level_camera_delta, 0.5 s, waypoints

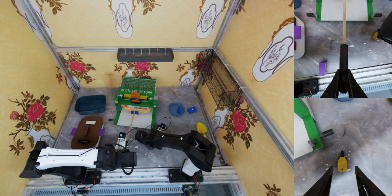R 83 838 339, 30 82 48, 85 -1 -52, 51. L -128 745 226, 8 86 50, 99 0 -14, 18. Camera 895, 1 77 64, 100 -1 0

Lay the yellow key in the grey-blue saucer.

R497538504501501502501 L500500500500500500482
